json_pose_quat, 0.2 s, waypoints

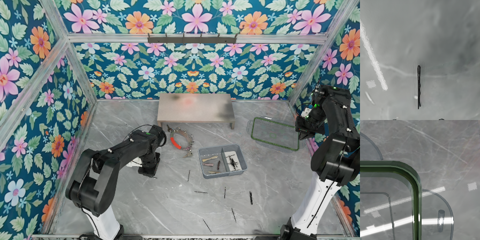R 384 -441 155, -2 1 -100, -34 -94 0, 1. L 272 191 52, -1 1 -100, 98 -20 -1, 31. Camera -117 69 886, 63 0 -78, 0 -100 0
{"right": {"position": [0.384, -0.441, 0.155], "rotation": [0.001, -0.985, 0.172, 0.013], "gripper": 0.001}, "left": {"position": [0.272, 0.191, 0.052], "rotation": [0.007, -0.776, -0.631, 0.003], "gripper": 0.031}}

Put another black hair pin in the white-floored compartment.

{"right": {"gripper": 0.000}, "left": {"position": [0.273, 0.191, 0.041], "rotation": [0.005, -0.775, -0.632, 0.003], "gripper": 0.033}}
